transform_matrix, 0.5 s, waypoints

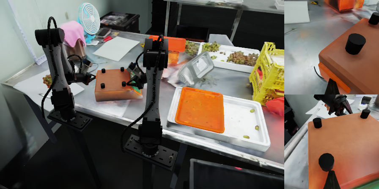R 339 71 100, -29 85 -43, 95 30 -4, 0. L 352 326 62, 86 -30 -42, -31 -95 6, 0. Camera -364 -346 731, 68 32 -66, 42 -91 0
right matrix: -0.093 0.952 -0.292 0.339 0.424 0.304 0.853 0.071 0.901 -0.044 -0.432 0.100; gripper: 0.000
left matrix: 0.414 -0.310 0.856 0.352 -0.082 -0.949 -0.305 0.326 0.907 0.056 -0.418 0.062; gripper: 0.000

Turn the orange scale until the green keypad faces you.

right matrix: -0.087 0.953 -0.289 0.337 0.425 0.298 0.855 0.072 0.901 -0.049 -0.431 0.100
left matrix: 0.411 -0.299 0.861 0.349 -0.091 -0.953 -0.287 0.323 0.907 0.039 -0.419 0.065
